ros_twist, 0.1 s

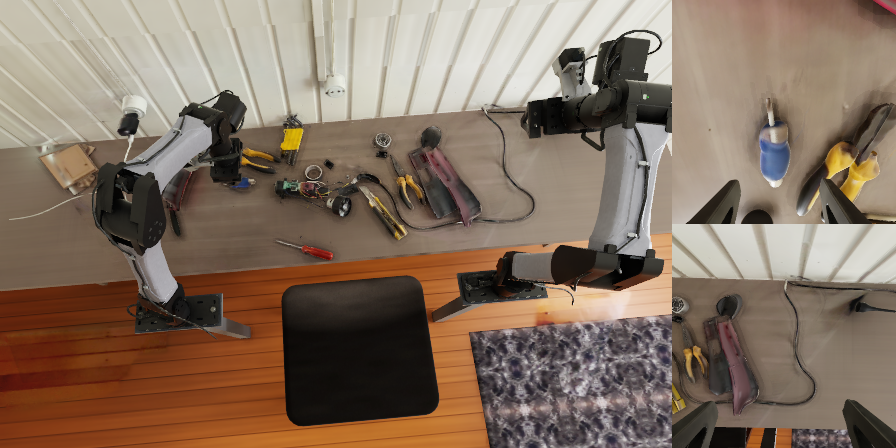R 278 -440 302, 48 1 -88, 2 -100 0, 92. L 338 250 64, 2 2 -100, 100 -5 2, 58. Camera -148 14 1011, 32 -2 -95, -8 -100 -1

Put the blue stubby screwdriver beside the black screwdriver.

right_twist: {linear: {x: 0.000, y: 0.000, z: 0.000}, angular: {x: 0.00, y: 0.00, z: 0.00}}
right_gripper: {position: 0.092}
left_twist: {linear: {x: 0.006, y: -0.017, z: -0.020}, angular: {x: -0.03, y: 0.04, z: 0.11}}
left_gripper: {position: 0.058}
